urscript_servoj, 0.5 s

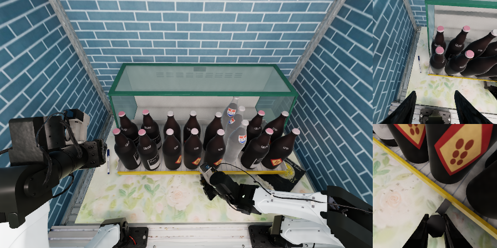R joints 60 79 29 6 14 13, 209 -31 78, 56 48 -67, 65 -76 0, 23. L joints 6 60 103 -89 0 0, 188 327 394, 70 8 -71, 11 -99 0, 60. Camera -61 61 798, 65 -2 -76, -1 -100 1
servoj([1.0553, 1.3779, 0.5051, 0.1060, 0.2359, 0.2336]) # right
rq_move(192) # right
servoj([0.1049, 1.0415, 1.8036, -1.5567, -0.0045, -0.0053]) # left
rq_move(89) # left

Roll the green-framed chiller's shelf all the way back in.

servoj([0.8430, 1.5629, 0.6283, 0.2142, 0.0962, 0.0824]) # right
rq_move(255) # right
rq_move(88) # left
